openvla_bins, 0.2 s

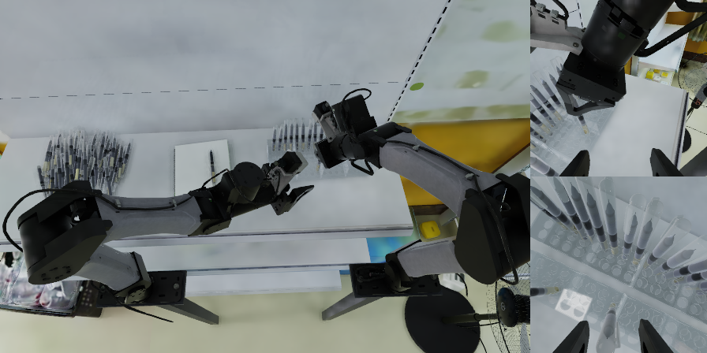R 155 -69 840, -26 -2 97, 87 -43 23, 42. L 86 7 740, 84 -26 48, 47 78 -41, 49. Camera 831, -2 -46 -89

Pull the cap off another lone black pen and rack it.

128 128 129 128 129 127 117 128 128 128 128 128 128 138
